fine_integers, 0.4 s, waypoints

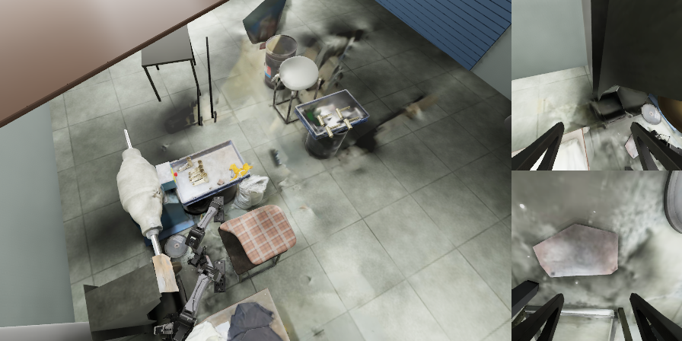R 175 74 -277, 8 7 -99, 36 -93 -4, 92. L 269 528 303, 83 0 -56, 2 -100 3, 92. Camera -235 483 1960, -4 -48 -88, -100 8 0
17465,7357,-27733,-30341,-5584,-1429,9200,26863,52801,30340,27560,556,14736,9200

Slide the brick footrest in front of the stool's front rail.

17933,5238,-33011,-28633,-6564,-899,9200,26858,52785,30360,27551,555,14743,9200
